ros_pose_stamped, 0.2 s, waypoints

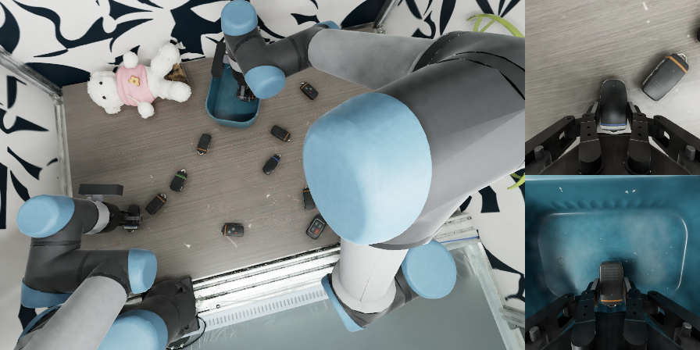R 578 -50 30, 0 0 -100, 92 -38 0, 30. L 269 375 18, -1 0 -100, -25 -97 1, 37. Camera 160 3 744, 20 -5 -98, -24 -97 0
right_pose: {position: {x: 0.5784, y: -0.0498, z: 0.0299}, orientation: {x: -0.831, y: -0.556, z: 0.001, w: 0.001}}
right_gripper: {position: 0.0300}
left_pose: {position: {x: 0.2691, y: 0.3753, z: 0.0185}, orientation: {x: 0.992, y: -0.124, z: -0.002, w: 0.003}}
left_gripper: {position: 0.0366}

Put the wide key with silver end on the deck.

right_pose: {position: {x: 0.5783, y: -0.0493, z: 0.0299}, orientation: {x: -0.831, y: -0.556, z: 0.001, w: 0.001}}
right_gripper: {position: 0.0400}
left_pose: {position: {x: 0.2682, y: 0.3761, z: 0.0205}, orientation: {x: 0.992, y: -0.124, z: -0.003, w: 0.003}}
left_gripper: {position: 0.0003}
